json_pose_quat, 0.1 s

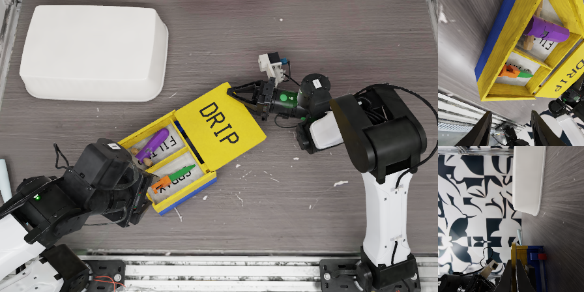R 388 -28 80, 24 97 -3, 2 -3 -100, 5. L 155 138 133, 27 -41 -87, 84 -35 42, 48. Camera -8 -7 851, 33 1 -94, 0 -100 -2
{"right": {"position": [0.388, -0.028, 0.080], "rotation": [0.691, -0.713, 0.076, -0.093], "gripper": 0.005}, "left": {"position": [0.155, 0.138, 0.133], "rotation": [0.255, 0.821, 0.510, 0.005], "gripper": 0.048}}

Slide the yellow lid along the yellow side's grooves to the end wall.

{"right": {"position": [0.385, -0.022, 0.076], "rotation": [0.688, -0.716, 0.067, -0.095], "gripper": 0.000}, "left": {"rotation": [0.256, 0.821, 0.510, 0.005]}}
